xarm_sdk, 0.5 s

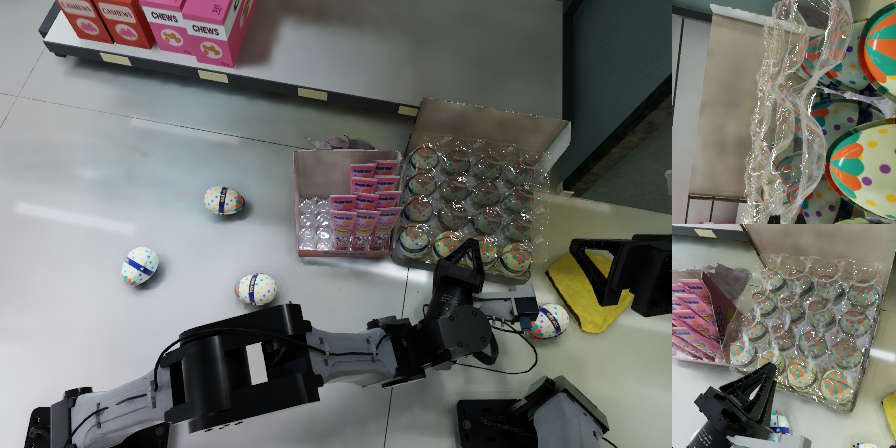R 180 -331 295, 68 31 -67, 16 -95 -28, 92. L 252 -240 99, 89 -44 -12, -22 -16 -96, 6. Camera 0 -4 785, 39 -4 -92, -2 -100 3
right.set_servo_cartesian([180.0, -330.8, 295.0, -157.4, -43.5, -6.6])
right.set_gripper_position(850)
left.set_servo_cartesian([251.7, -239.8, 99.0, -97.4, -14.0, -114.5])
left.set_gripper_position(60)

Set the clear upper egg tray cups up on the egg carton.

right.set_servo_cartesian([180.0, -330.8, 295.0, -157.5, -43.5, -6.4])
left.set_servo_cartesian([251.7, -239.7, 96.9, -97.6, -13.5, -115.0])
left.set_gripper_position(52)
